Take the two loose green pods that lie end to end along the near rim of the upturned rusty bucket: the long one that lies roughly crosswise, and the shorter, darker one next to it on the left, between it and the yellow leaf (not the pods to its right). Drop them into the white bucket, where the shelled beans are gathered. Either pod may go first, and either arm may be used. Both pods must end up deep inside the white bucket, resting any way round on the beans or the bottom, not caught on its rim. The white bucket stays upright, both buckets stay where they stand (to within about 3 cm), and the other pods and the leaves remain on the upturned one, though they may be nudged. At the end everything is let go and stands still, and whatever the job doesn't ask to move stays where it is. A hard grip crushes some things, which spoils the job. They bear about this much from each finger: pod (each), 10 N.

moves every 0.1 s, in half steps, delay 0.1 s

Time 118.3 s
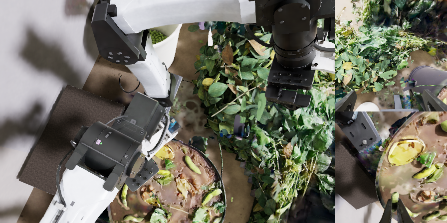C575 R480648262501600503564502423010 L560617295543589485466500406095

R486482479493498504500
R489484480493500504500
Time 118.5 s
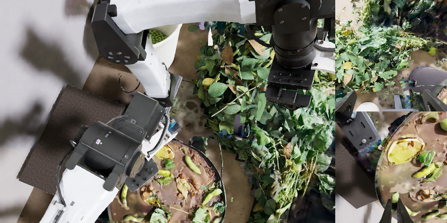C575 R480648261501600502564501423010 L560617295543589485466500406095

R489490482495500503500
R492494486
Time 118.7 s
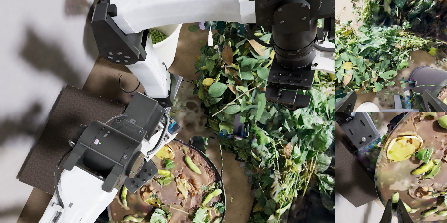C575 R480647260500600501564501423010 L560617295543589485466500406095

R494496491
R497496497
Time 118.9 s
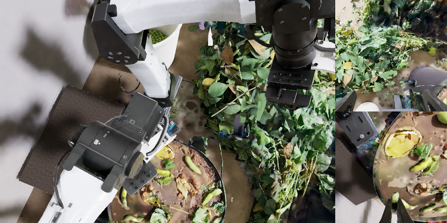C575 R479647259499600499564500423010 L560617295543589485466500406095

hold
hold
